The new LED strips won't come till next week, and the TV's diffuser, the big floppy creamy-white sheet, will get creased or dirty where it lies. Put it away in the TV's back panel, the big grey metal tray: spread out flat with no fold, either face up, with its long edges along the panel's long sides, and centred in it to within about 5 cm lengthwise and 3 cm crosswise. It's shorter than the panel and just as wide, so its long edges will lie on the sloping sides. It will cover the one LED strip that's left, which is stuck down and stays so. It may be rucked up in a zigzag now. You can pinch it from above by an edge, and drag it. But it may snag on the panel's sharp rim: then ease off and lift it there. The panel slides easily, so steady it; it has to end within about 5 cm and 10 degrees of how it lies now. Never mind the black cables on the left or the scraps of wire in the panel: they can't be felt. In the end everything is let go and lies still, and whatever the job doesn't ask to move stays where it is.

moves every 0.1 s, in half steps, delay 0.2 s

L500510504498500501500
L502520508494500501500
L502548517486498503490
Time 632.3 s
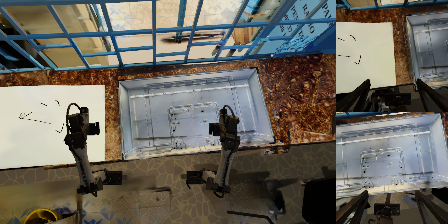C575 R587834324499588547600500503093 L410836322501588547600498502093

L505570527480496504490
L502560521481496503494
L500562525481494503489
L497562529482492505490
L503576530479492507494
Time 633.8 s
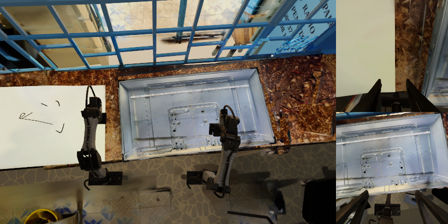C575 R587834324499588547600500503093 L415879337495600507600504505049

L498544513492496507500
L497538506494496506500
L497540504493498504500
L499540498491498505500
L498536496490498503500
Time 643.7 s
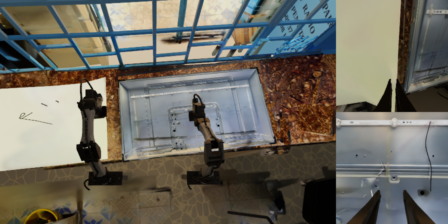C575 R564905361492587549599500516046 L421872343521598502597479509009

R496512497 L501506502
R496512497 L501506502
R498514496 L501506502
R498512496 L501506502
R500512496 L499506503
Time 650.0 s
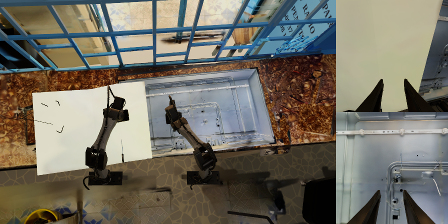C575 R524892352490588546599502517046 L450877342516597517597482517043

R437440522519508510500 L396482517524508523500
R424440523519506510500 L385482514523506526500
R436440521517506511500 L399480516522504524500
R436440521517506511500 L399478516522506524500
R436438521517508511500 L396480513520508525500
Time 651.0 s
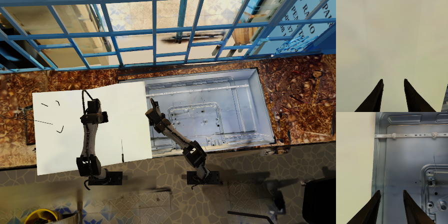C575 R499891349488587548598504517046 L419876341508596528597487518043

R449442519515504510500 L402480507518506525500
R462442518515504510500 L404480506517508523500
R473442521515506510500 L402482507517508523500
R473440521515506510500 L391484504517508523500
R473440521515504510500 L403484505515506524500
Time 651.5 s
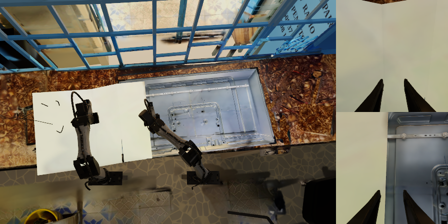C575 R491891348488586549599504516046 L404875340504594534598490517043

R476440522515504510500 L407490505514508522500
R483442523515504510500 L403494505513508520500
R486442524515504510500 L390500502513508520500
R486442524516502509500 L403502502510506519500
R486442524517502511500 L405510506508508519500
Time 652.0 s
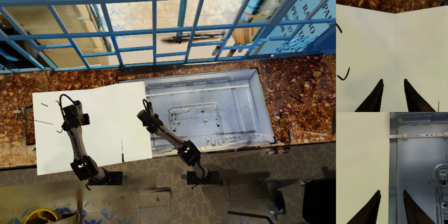C575 R489891348489586549599504515046 L390874339501592540598492517043

R486448521515502510500 L402510507508508519500
R488456516512502509500 L388512508509508518500
R491460512509500509500 L398502509510506519500
R493468508507500508500 L398498509511508521500
R496476502505500504500 L397496510511508521500
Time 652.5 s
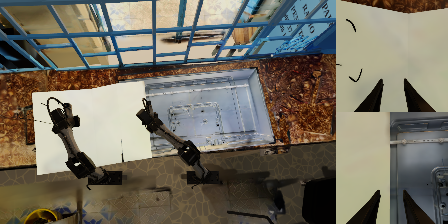C575 R488888350488584553599505514046 L375878337501591542598491518043

R498482501 L384500508510508519500
R498490501 L396502506509506520500
L399504502509506520500
L399504502508508519500
L384504503510506519500
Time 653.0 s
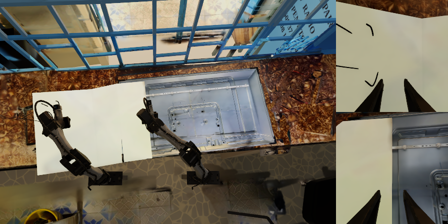C575 R488884351486582555599507514046 L361881337500589546598491517043

R501504497 L395504500508506519500
R501504497 L399506493505506518500
R501504497 L398506496505506518500
R502504499 L386508495505506518500
R502504499 L406510489504506516500
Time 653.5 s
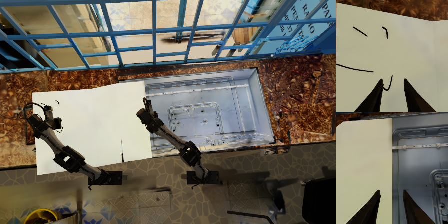C575 R487884351486582555599507514046 L347883337499586550598491516043

L408514486501506515500
L407514487503506514500
L394514489503506514500
L407516484500504513500
L422516481499504512500
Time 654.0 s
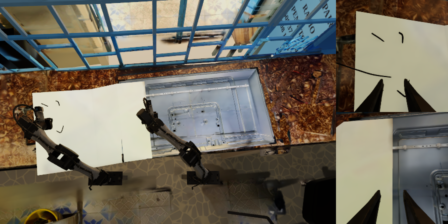C575 R487884351486582555599507514046 L331885337498584554598492516043

L434514483499506512500
L436510487500506513500
L437512484499504512500
L445514482497504511500
L449512482497504511500
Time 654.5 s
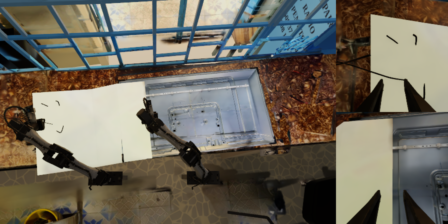C575 R487884351486582555599507514046 L321886337497582557599493515043

L461512482497504511500
L462512484497502511500
L459512483497502511500
L453512484498502513500
L452514483498502513500
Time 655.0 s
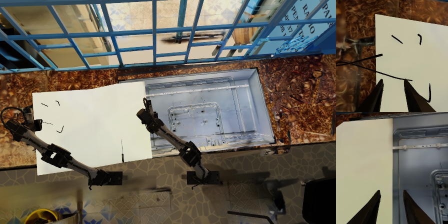C575 R487884351486582555599507514046 L317887336498582558599492515043

L458512482495502512500
L465510482495502512500
L471510484495502512500
L473510483495502512500
L471510484495502512500
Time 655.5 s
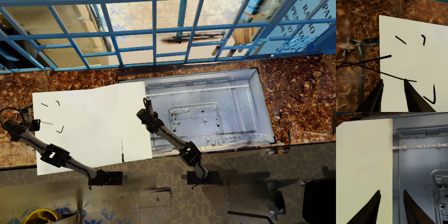C575 R487884351486582555599507514046 L314887336497581558599492515043

L471510484495502512500
L474510485497502511500
L479508486496500509500
L485504492497500506500
L490504499497500506500
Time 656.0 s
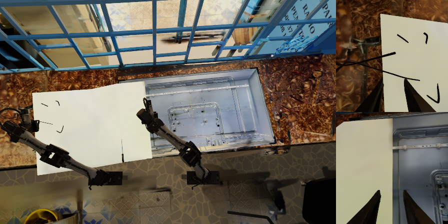C575 R487884351486582555599507514046 L312888335496581558599495514043

L495502503
hold
hold
hold
hold
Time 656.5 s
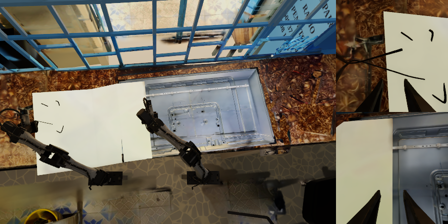C575 R487884351486582555599507514046 L310889334493582556599498514043

hold
R499506498 L504504491501498497500
R499510494 L504508482502496495500
R494520485 L509522459501494490500
R488524482 L510522442503492489500
R483514486 L507504449505494493500
R483508493506500506500 L501480459511494499500
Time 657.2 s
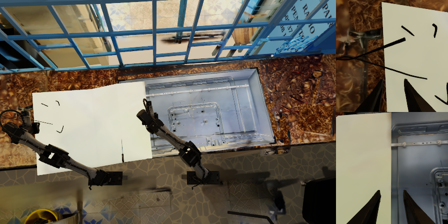C575 R488887349488584554599505514046 L311895331496584554599494515043

R483508498507500508500 L501468468511496503500
R486510499506502506500 L509478470509498500500
R485500501506502506500 L507476480509500500500
R484500504507502508500 L506484486507500501500
R487506505506500506500 L509490486
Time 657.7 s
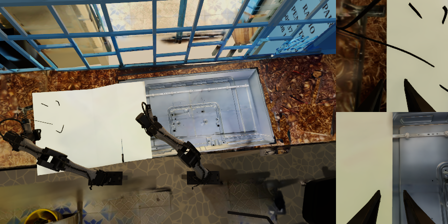C575 R487891346488584553599504515046 L311900322497583555597490520043

R491512505505500504500 L509496486
R489510506505500504500 L509502486
R489510508505500504500 L509508486
R488514507505500504500 L509514486
R489516506 L509516486
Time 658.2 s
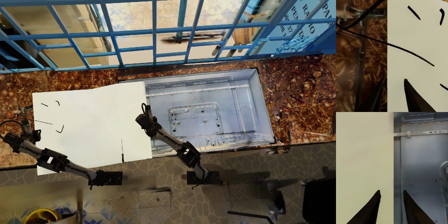C575 R487893345487584553599506515046 L311900322497581559598490519043

R491518505 L509518486
R492514507504500503460 L509520486494500497460
R492510507504500503460 L509520486494500497460
R500500500500500500474 L500500500500500500475
R500500500500500500491 L500500500500500500490
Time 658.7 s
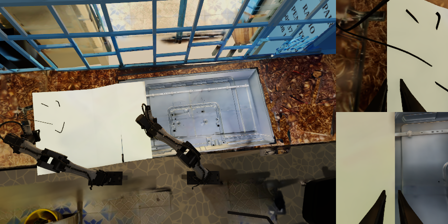C575 R486894346486583555599507514018 L311898322497579562597489519019

R500500500500500500491 L500500500500500500490
R500500500500500500491 L500500500500500500490
hold
hold
hold
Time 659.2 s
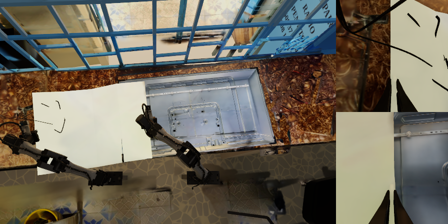C575 R486894346487582555599507514009 L310898322496578562597489520011

hold
R500498500 L500496500
R500494500 L502494499
R500486500 L502482499
R500478500 L502472499
R500460500500498496491 L503450501
R501444502501498493491 L505432502499502503490
R501424502502498487491 L508412502499502507490
R503414501505498484491 L514394504499504510490
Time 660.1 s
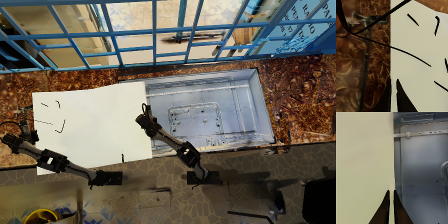C575 R486893346488583555599506513009 L310896322496579561597490520011

R505406502506498477491 L515374503499506514490
R508406502505498472491 L518352504501508520490
R515422503504498469491 L520346503502508521490
R527442504502500465491 L520350503503510523490
R536466503502500465491 L514370504505510522490
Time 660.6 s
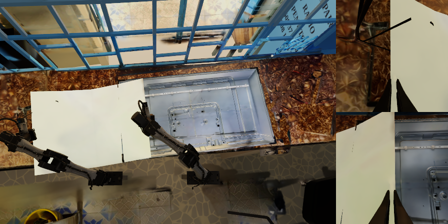C575 R483874346491582557599501515009 L310887322494582557598492521011

R539474504501500468491 L507390505505510522490
R539482504504500473491 L506408506507508521490
R533486507505498479491 L501416506509508520490
R530490509506498481491 L498420508511508521490
R526490511507498483491 L495420507511508521490
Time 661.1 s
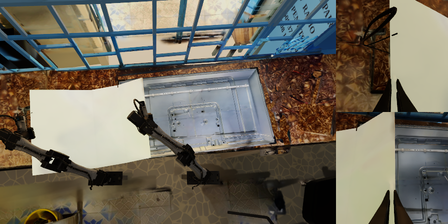C575 R483869345498583555599493515009 L313878322494584554598494520011

R526488511505498484491 L496420509511508521490
R525488512506498486491 L496420509512508523490
R522488511507498487491 L494426510511508521490
R517490511506498490491 L491436509510506519490
R514492509504498491491 L489460508509506516490
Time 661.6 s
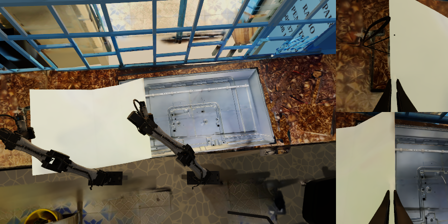C575 R484868345500583556598490515009 L314875322494584555598495519011

R510494506 L486488508506504511490
R507496505 L486502508504504507490
R507502501 L485506506503502505490
R507506501 L487506505503502505490
R506508499 L487508505
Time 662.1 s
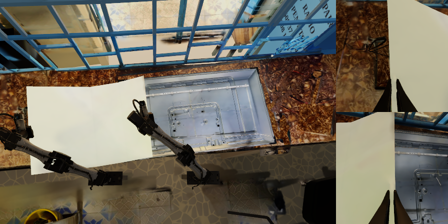C575 R485866346502581559598486515009 L315867322490581557599500516011

R506508499 L488508504
R506508499 L490508503
R504508498 L492510502
R503508496 L493510499
R503506496 L493510499
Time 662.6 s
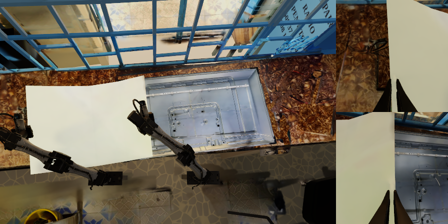C575 R486866347503581559598486515009 L314867323489581558599502515011

R503504496 L496510500
R503502496 L496510500
R503502496 L496510497
R503502496 L496510497
R503502496 L496508497
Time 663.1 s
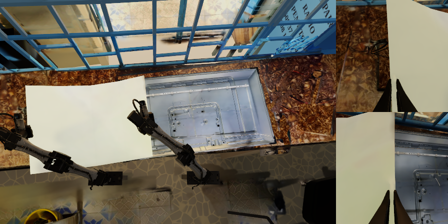C575 R486867347503581559598485515009 L313867323489580559599503515011

R503502496 L496506497
L496502497
hold
L496498497
hold
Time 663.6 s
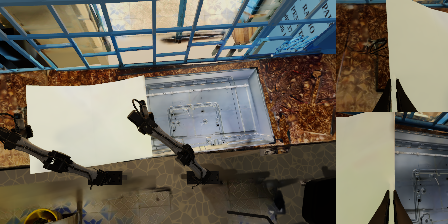C575 R486867347503581559598485515009 L313868323490580559599502514011

hold
hold
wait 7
R512494501 L512494501
R522490504 L522492504
R549480507 L550486509
